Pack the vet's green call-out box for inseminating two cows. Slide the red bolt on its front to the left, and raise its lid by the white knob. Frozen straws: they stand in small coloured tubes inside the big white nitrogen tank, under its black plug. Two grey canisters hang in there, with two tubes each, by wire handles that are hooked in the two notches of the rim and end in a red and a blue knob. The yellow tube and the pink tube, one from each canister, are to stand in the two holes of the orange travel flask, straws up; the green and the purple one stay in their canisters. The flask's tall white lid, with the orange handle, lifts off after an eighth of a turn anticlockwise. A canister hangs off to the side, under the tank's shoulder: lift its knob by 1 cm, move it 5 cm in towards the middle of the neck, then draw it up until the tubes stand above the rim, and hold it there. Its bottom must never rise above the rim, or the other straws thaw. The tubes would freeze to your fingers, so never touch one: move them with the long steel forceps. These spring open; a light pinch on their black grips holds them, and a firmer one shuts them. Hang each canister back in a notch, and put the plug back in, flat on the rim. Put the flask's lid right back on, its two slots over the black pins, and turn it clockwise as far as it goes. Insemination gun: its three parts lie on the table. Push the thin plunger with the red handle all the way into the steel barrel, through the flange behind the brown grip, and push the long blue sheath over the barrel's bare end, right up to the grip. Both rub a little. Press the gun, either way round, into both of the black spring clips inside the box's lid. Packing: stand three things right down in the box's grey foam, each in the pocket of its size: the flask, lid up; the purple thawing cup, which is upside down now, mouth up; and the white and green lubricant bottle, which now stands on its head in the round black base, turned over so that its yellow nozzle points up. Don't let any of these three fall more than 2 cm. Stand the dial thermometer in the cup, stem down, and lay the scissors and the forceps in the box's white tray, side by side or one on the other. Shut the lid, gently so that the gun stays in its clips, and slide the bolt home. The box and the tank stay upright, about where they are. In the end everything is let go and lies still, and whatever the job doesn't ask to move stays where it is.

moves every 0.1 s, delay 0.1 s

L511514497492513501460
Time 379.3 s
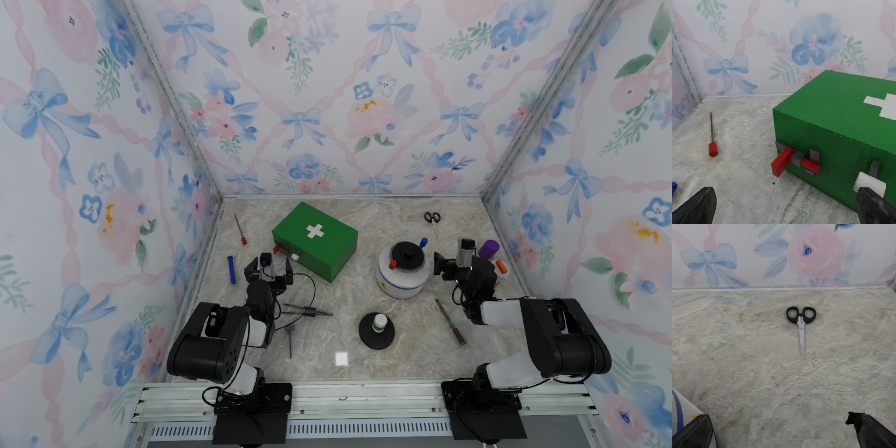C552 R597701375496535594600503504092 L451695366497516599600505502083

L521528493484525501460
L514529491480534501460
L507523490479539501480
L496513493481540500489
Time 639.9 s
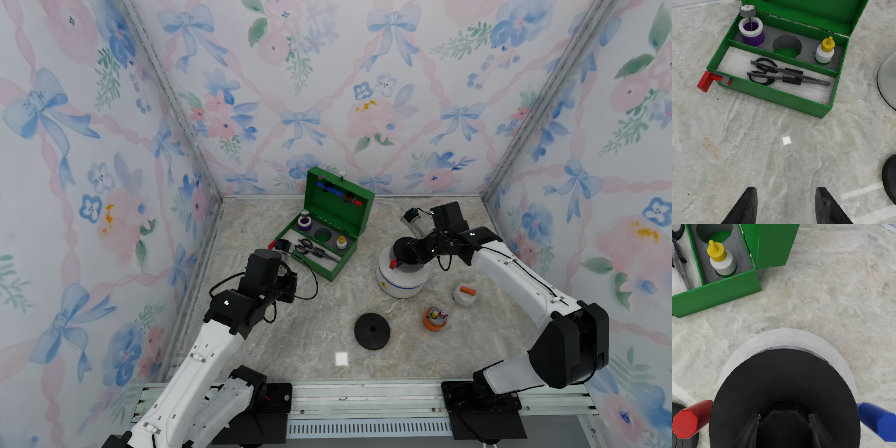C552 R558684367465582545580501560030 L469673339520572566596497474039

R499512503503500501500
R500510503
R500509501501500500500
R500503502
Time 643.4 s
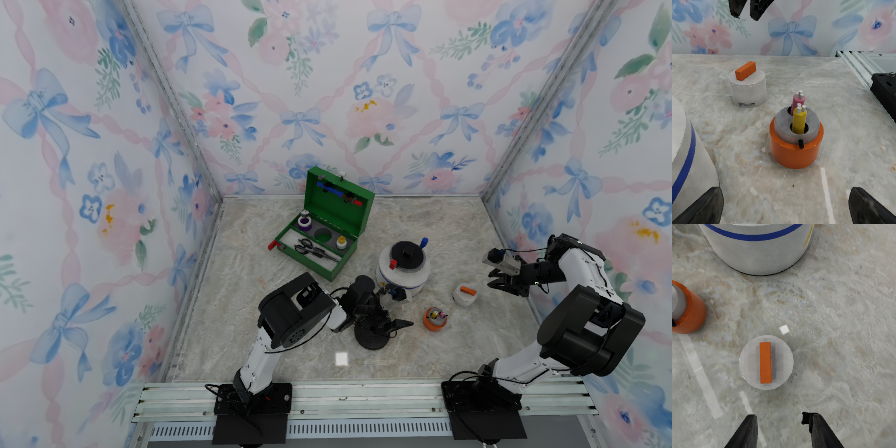C552 R621696346452583528544495590035 L561710328597526499500498400083

R479522493498496511500 L513508492501504499500
R478514493497497509500 L505506494
R483505495497498507500 L502505497
R489498498498499506500 L500507496
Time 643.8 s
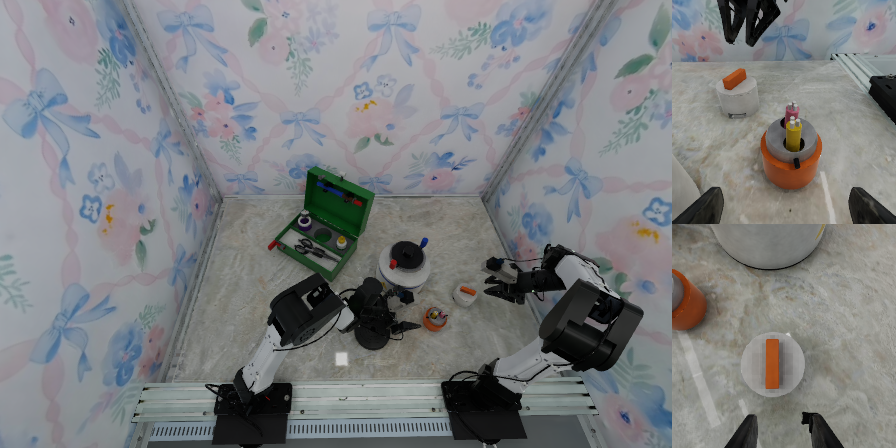C552 R618702345448581527541496591035 L565710328597524497497500400083

R490497496497500506500 L499508496
R489497495496500507500 L499508496
R489497494496500507500 L499509496
R490497494496500507500 L499508496
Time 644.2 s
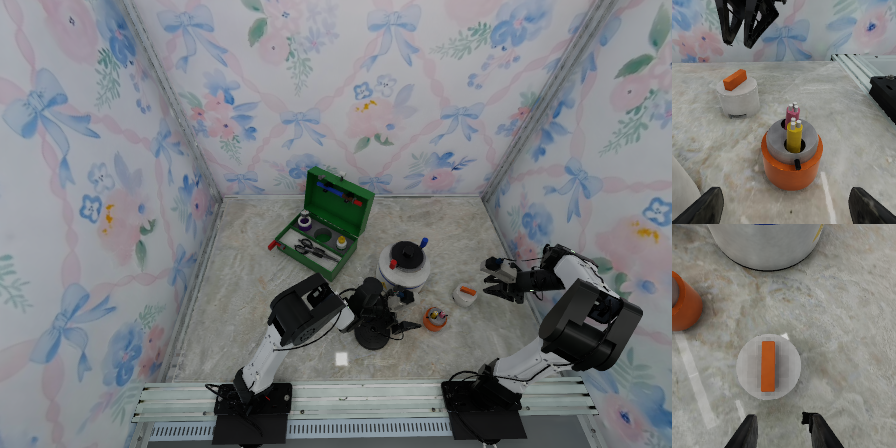C552 R618702345447581528541495591035 L564711327597524497497499400083

R492498494496500505500 L499505496
R494498496497500503500 L500501497
R497498498 L500500497
hold
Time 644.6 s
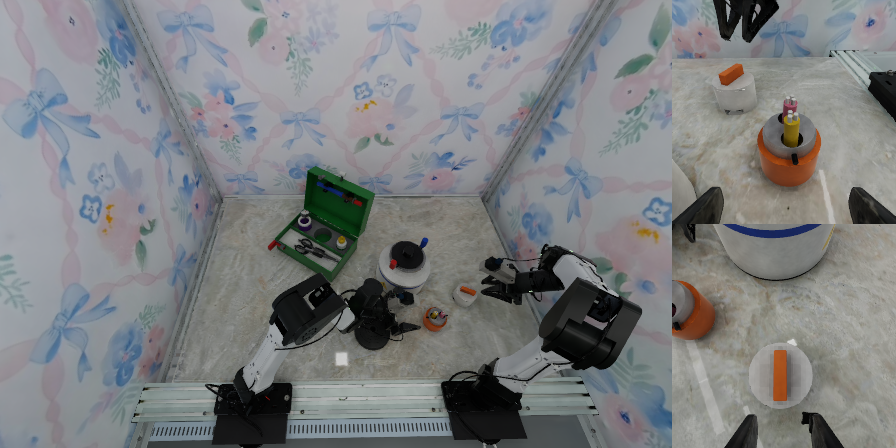C552 R615701344444579525541500591035 L565712327597525496496499400083

hold
R502499501
R502499501
R502499501
R502499501
R502500501
hold
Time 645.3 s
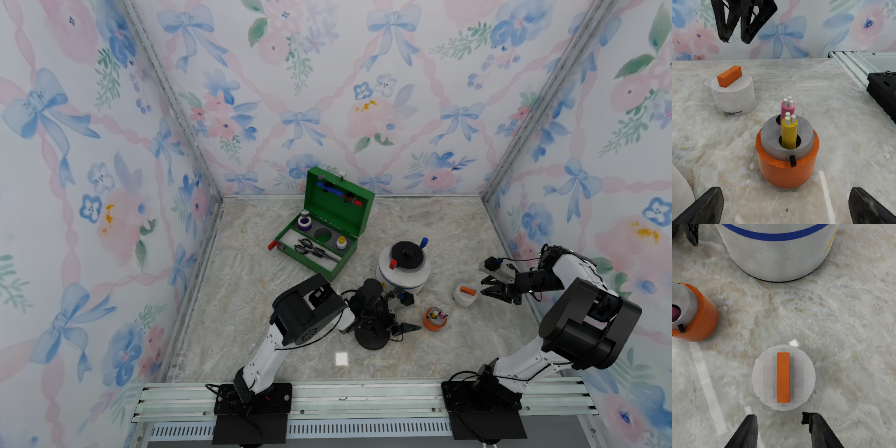C552 R615701344444579524541501591035 L565712327597524496496499400083

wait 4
R501505506502501499500
R501510511503502497500
R494520513503502498500
R486529511
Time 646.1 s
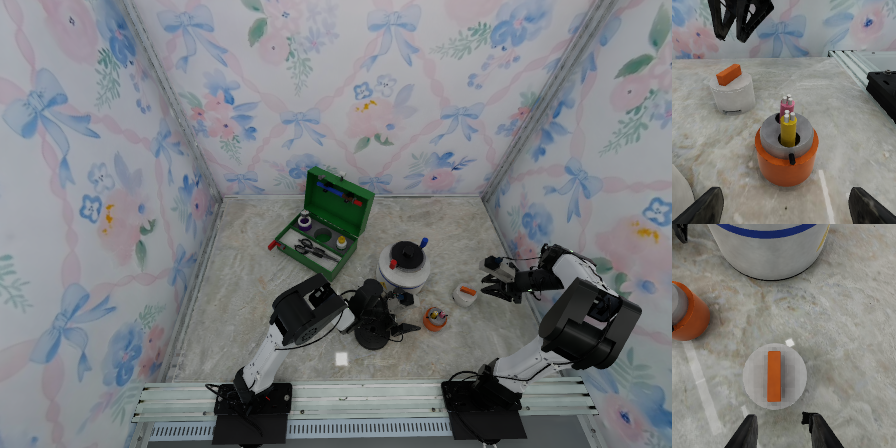C552 R616703346446579527542497591035 L564712326597525496496499400083

R481531505499500501500
R481529503498500502500
R486522501
R490516500
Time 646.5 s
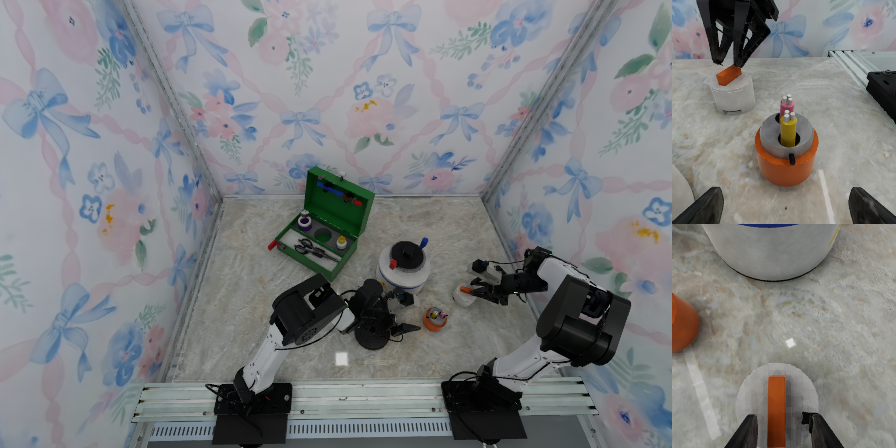C552 R610711347445580525540499591035 L564712326597525496496499400083

R494509500
R496506500
R496505499
R495505498
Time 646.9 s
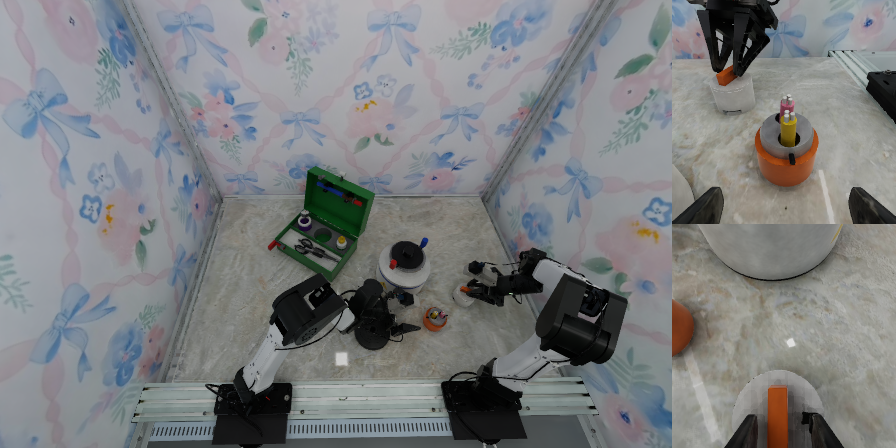C552 R609712347446580526541499591035 L564712326597525496496499400083

R495504497
R495504497
R496503498
R497502499
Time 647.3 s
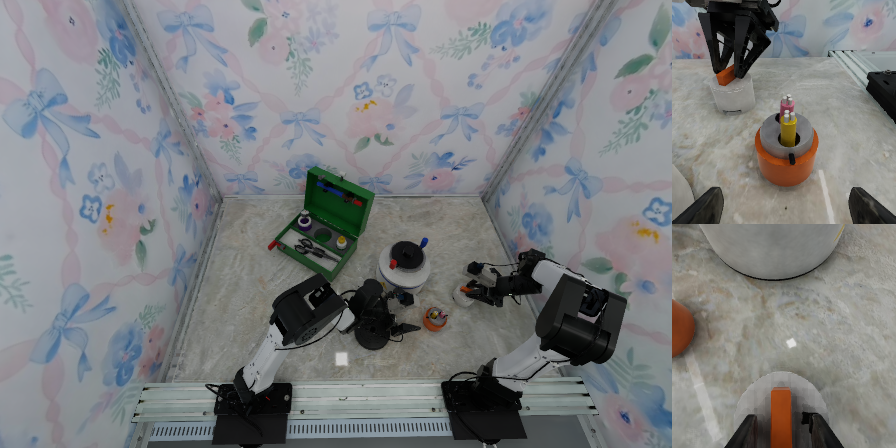C552 R609713347445579526541499591035 L564712326597525496496499400083

R498501500
hold
hold
hold
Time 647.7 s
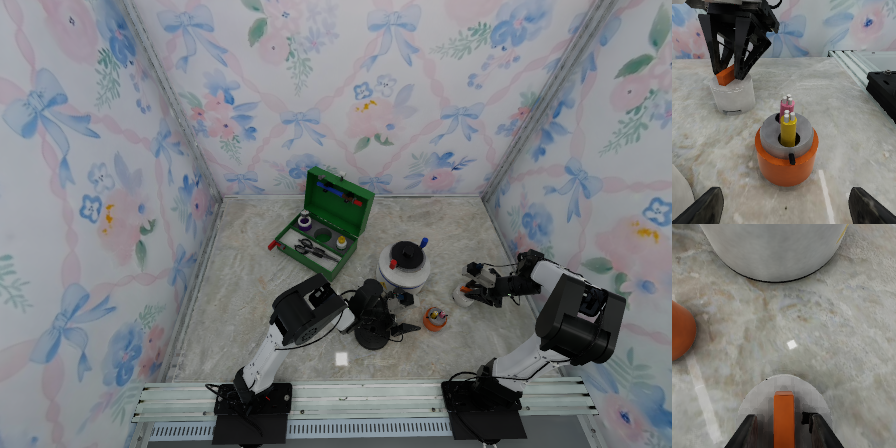C552 R608713347444579526541500591035 L564712326597525496496499400083

hold
R501501500499500500471
R501500500500500500471
R500500499500500500486
R500500498499500500495
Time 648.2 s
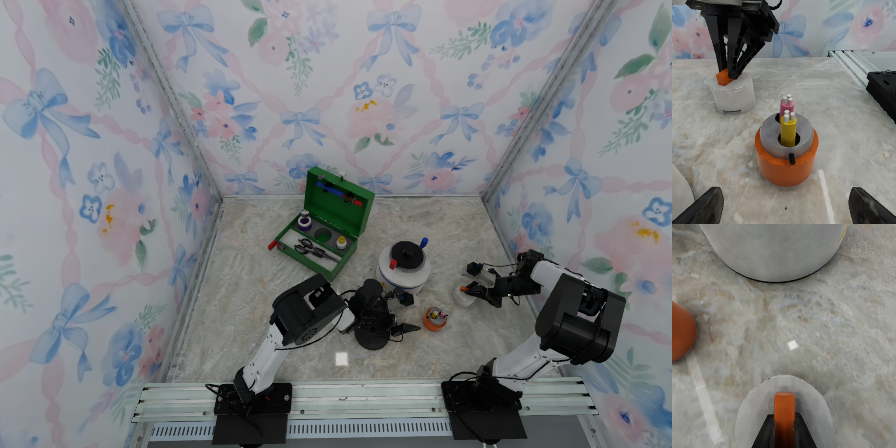C552 R608713347444579525541500591012 L564712326597525496496499400083

R498494494497500501495
R496488491495500502495
R492473487495498502490
R490459485496496502490
R479445479499489500490
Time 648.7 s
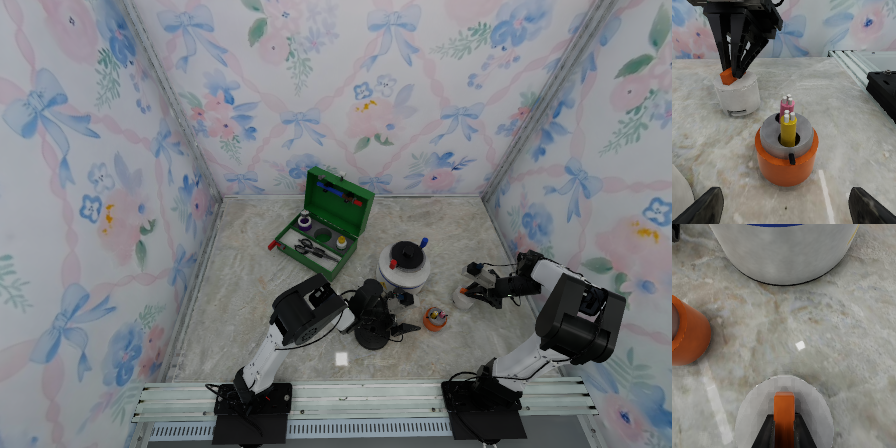C552 R606710344442578521541507591012 L564712326597525496496499400083

R468439471501482500490
R454440461500475500490
R446444454499471500490
R446452456501471499490
